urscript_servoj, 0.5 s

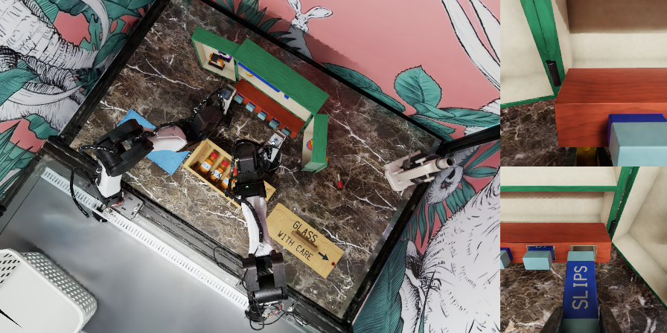R joints 41 106 66 -6 35 31, 416 -72 113, 81 -6 -58, -8 -100 0, 26. L joints -24 119 55 37 -19 -9, 489 137 45, 89 -6 -46, -7 -100 0, 14. Camera 203 -116 1229, 10 7 -99, 53 -85 0
servoj([0.7236, 1.8416, 1.1561, -0.1074, 0.6059, 0.5364]) # right
rq_move(184) # right
servoj([-0.4202, 2.0726, 0.9543, 0.6390, -0.3298, -0.1534]) # left
rq_move(216) # left

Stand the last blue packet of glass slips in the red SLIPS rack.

servoj([0.7064, 1.8553, 1.1470, -0.0630, 0.5952, 0.5205]) # right
rq_move(212) # right
servoj([-0.4123, 2.0959, 0.9684, 0.6289, -0.3198, -0.1530]) # left
rq_move(255) # left
